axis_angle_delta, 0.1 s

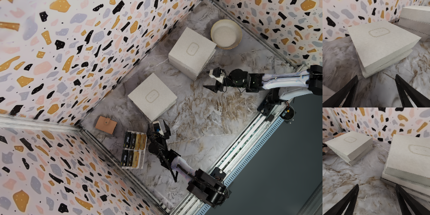R 371 -125 126, 81 35 -47, 40 -92 1, 79. L 439 231 66, 70 -56 -44, -62 -79 3, 80. Camera 367 282 1164, 10 -13 -99, -79 -62 0

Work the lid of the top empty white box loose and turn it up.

right position: 0.9 2.2 -0.3; rotation: 0.19 -0.43 -0.88 3.5; gripper: 8.0
left position: 1.3 -0.3 0.8; rotation: -0.21 -0.97 0.13 2.3
